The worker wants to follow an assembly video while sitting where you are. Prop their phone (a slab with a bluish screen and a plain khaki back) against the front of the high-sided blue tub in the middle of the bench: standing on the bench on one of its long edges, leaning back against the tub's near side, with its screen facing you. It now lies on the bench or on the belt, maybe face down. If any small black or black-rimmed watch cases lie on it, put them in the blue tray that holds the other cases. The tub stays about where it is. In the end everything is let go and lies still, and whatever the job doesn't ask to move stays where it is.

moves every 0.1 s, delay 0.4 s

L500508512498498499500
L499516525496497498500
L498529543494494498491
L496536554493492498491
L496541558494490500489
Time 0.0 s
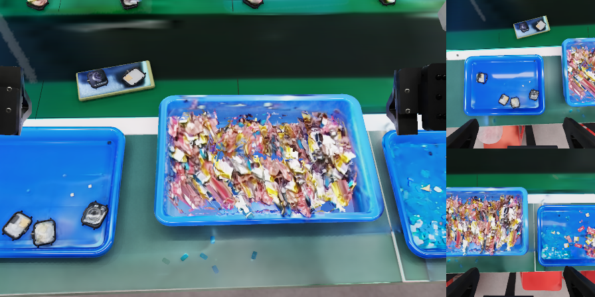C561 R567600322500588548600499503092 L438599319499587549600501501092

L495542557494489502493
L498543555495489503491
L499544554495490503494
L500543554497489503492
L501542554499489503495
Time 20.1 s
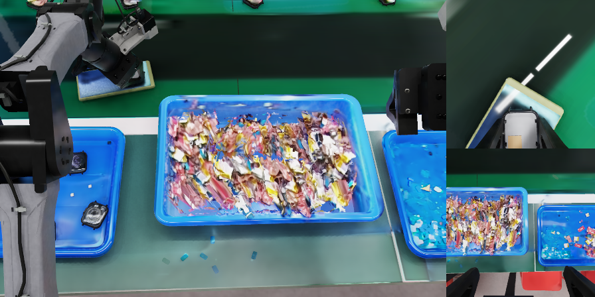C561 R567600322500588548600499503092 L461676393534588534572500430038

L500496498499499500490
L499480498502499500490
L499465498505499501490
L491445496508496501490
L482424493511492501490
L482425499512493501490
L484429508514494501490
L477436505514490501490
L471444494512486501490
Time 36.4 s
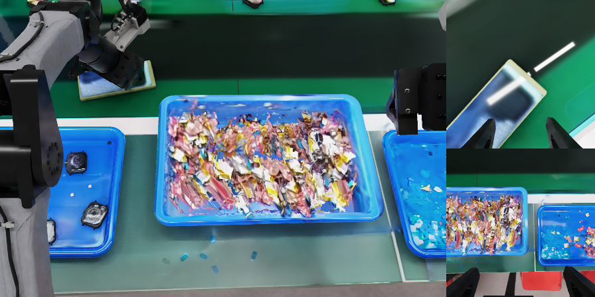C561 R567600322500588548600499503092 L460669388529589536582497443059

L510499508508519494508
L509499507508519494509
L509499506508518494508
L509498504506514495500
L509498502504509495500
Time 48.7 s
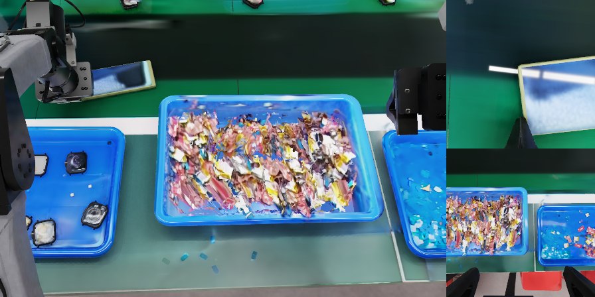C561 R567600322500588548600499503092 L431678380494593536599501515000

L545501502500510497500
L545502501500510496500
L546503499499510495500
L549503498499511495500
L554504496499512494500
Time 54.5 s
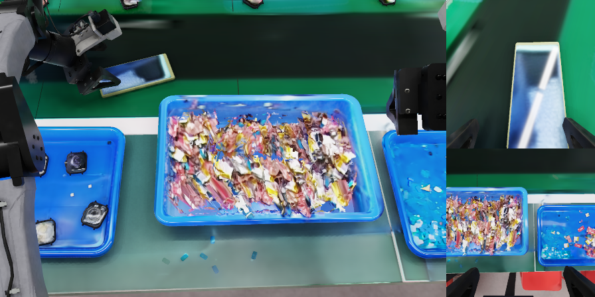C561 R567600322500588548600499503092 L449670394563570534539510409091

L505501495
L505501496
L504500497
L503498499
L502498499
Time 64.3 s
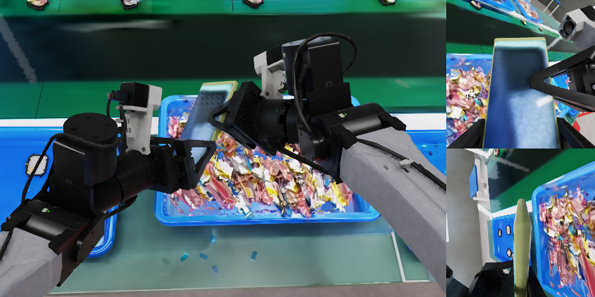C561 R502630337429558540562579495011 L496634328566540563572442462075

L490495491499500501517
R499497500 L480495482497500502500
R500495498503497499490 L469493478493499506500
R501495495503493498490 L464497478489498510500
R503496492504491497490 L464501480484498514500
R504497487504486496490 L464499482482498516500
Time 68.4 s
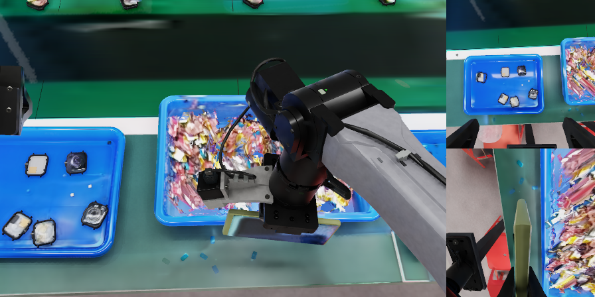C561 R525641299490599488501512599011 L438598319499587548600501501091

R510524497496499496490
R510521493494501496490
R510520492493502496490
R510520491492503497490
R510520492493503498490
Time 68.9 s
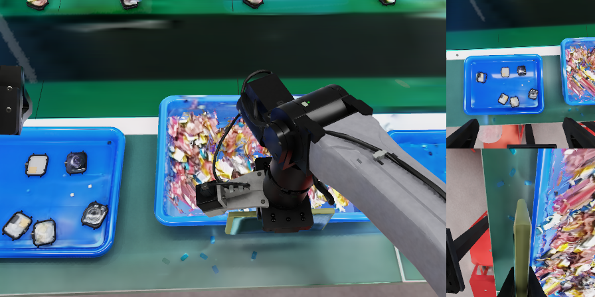C561 R525648303494600495491505600011 L438598319499587549600501501091

R510519492493503498490
R508518492493503499490
R508515490494502499490
R508513490494502499490
R508511489494501499490
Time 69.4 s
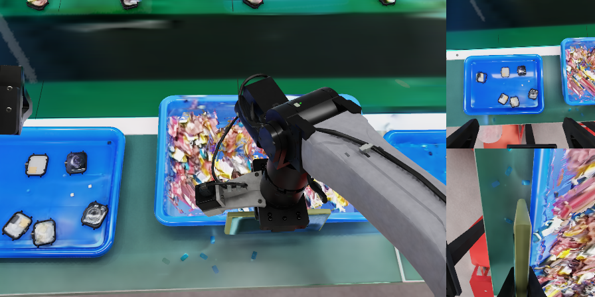C561 R525652304495600493492507599011 L438598319499587548600501501091

R508511489494501499490
R508511490494501499490
R507510489494501499490
R506509491495501499490
R504505491496501499490
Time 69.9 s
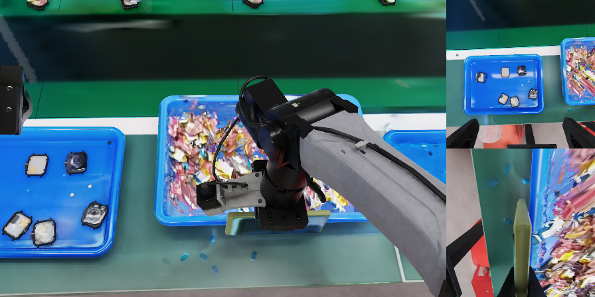C561 R525654305495600492493508599011 L438598319499587548600501501091

R504503491496501499490
R503502491496501499490
R503502492496501499490
R503501492497501499490
R502501493497501499490
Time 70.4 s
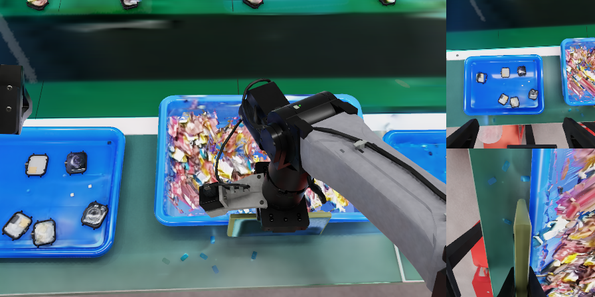C561 R526656305495599491494509599011 L438598319499587549600501501091

R502500494
R501499496
R501499496
R501499496
R501499497
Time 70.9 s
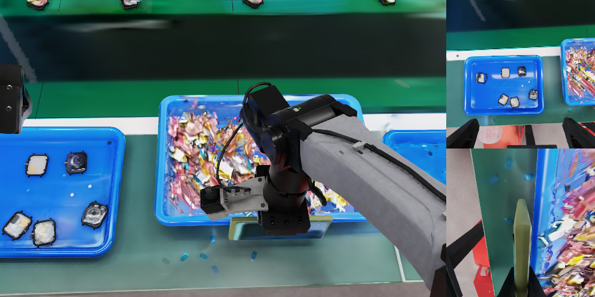C561 R526657304495599489494510599011 L438598319499587549600501501092

R501499498
hold
hold
hold
hold
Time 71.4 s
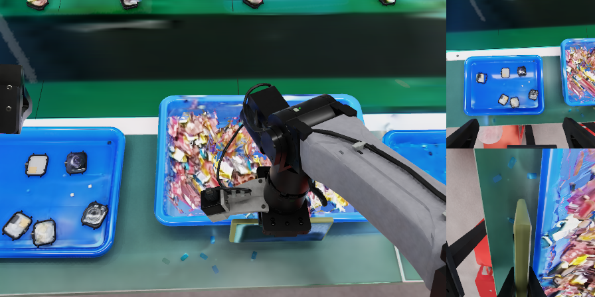C561 R527657303496599488494512599011 L438598319499587549600501501092

R500502500499500500490
R500505499498500499490
R500508498496500499490
R501510498495500498490
R501509498496500498490
R501508498496500498490
R501508498496500498490
R501509498496500498490
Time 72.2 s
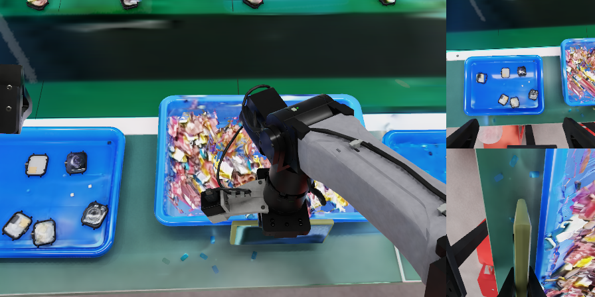C561 R527658302497599485495515599011 L438598319499587549600501501092

R501510497496499498490
R501510497496499498490
R501510497495499498490
R502510497495499498490
R502510497495499498490
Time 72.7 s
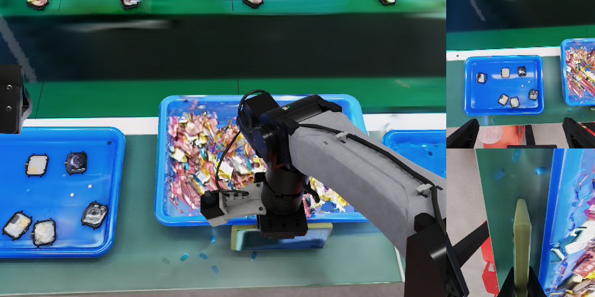C561 R527661301499598480496520598011 L438598319499587549600501501092

R501509497496499498490
R502510497496499498490
R500500500500500500490
hold
hold
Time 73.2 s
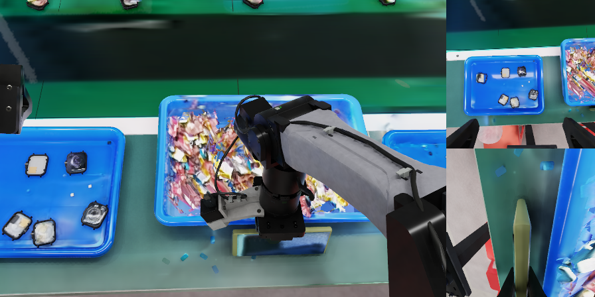C561 R528664300501597475496525597011 L438598319499587549600501501092

hold
R500500500500500500514
R500500500500500500512
R500500500500500500510
R500501502
R500501502
R500501502
R499493505
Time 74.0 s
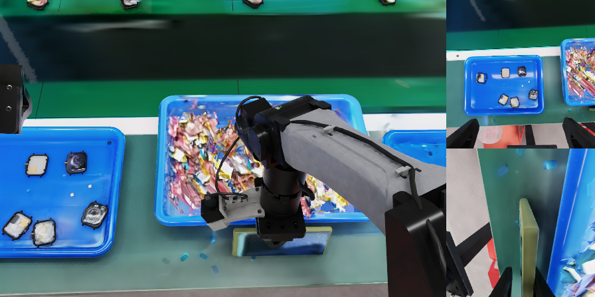C561 R528664300501596474497527596021 L438598319499587549600501501092

R499486508
R498475510
R498467511
R501454509501502499510
R504444506502505499510
R512445503503512498515
R519449502505517498510
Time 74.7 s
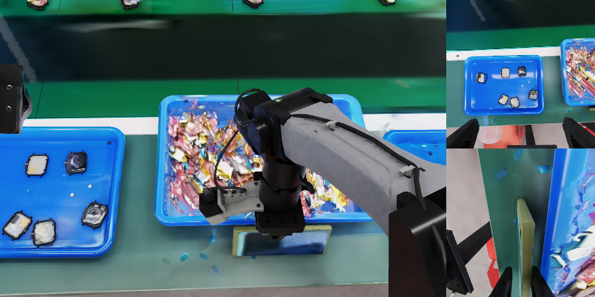C561 R527661301501597474497526597021 L438598319499587549600501501092

R524458502506521498513
R524464504507522498509
R522470507508522498512
R521472509510522498508
R519475510510520498509
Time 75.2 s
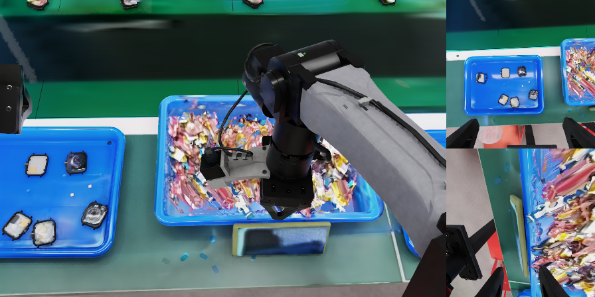C561 R528643307497598481508519598041 L438598319499587549600501501092

R517477509509517497506
R513483507507511497500
R509488505505507497500
R507490503504503498500
R506491503504502498500
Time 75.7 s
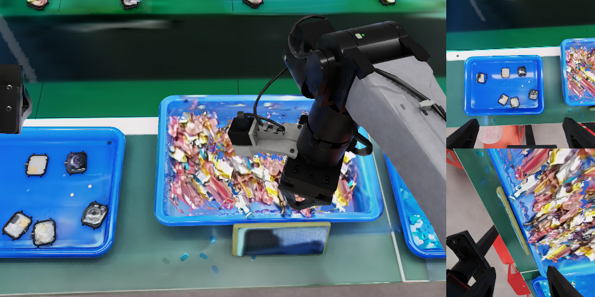C561 R534634310492599491534511593058 L438598319499587549600501501092

R506491503505501498500
R506491503505501498500
R505491503504501498500
R504494502503501499500
R502498501
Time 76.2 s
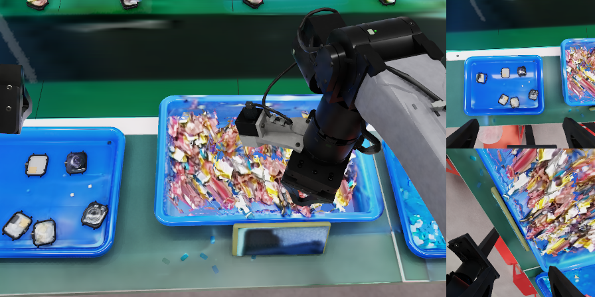C561 R535633311492599493540510591059 L438598319499587549600501501092

hold
hold
hold
hold
hold
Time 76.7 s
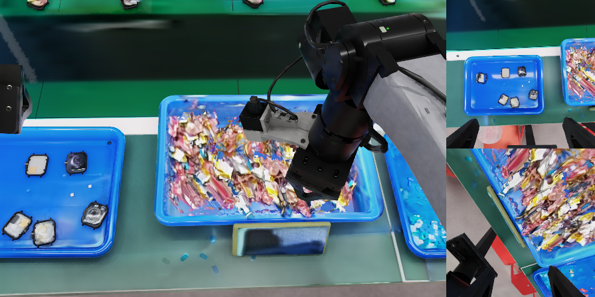C561 R536630312493600497542506591059 L438598319499587549600501501092

hold
hold
hold
hold
hold
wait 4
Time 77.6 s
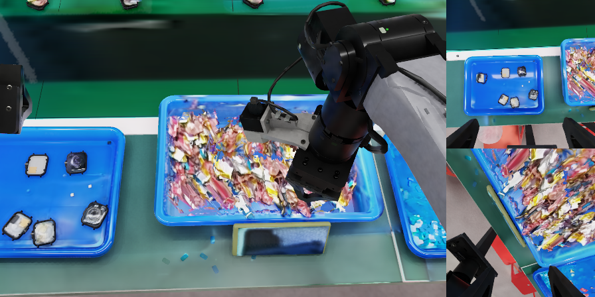C561 R537631311494600497542506591059 L438598319499587549600501501092

done
